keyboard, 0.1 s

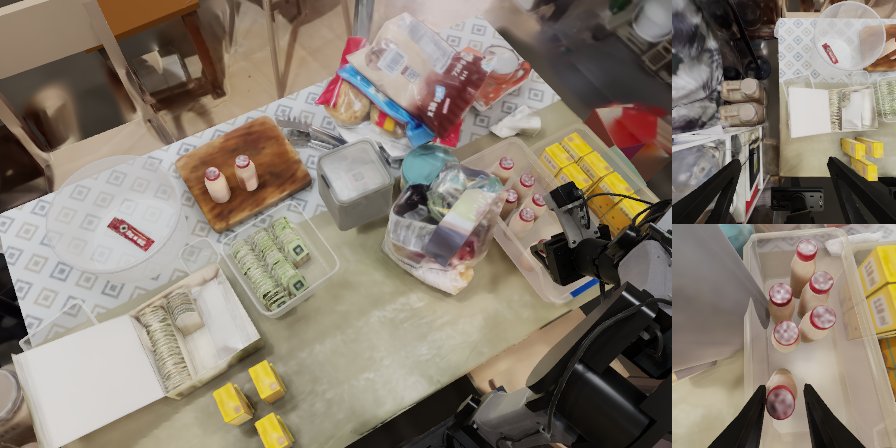R 356 750 324, -24 80 54, 91 0 41, 41. L -402 522 12, -23 88 41, 87 1 49, 92. Camera 828, 0 90 44, 100 0 0

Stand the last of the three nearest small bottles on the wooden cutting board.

R> d1 x1
